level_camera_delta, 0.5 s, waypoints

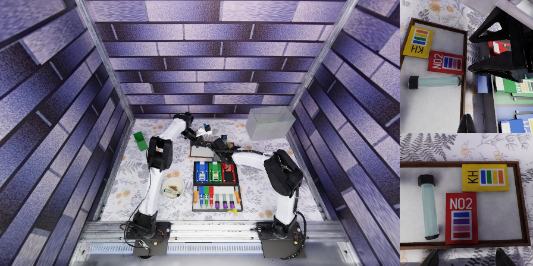R 138 829 531, 7 79 61, 100 -3 -7, 55. L 32 786 565, 73 65 -21, -2 -29 -96, 0. Camera 886, 0 76 65, 100 0 0

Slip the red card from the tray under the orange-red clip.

R495509507499499502499 L500499500500500500500
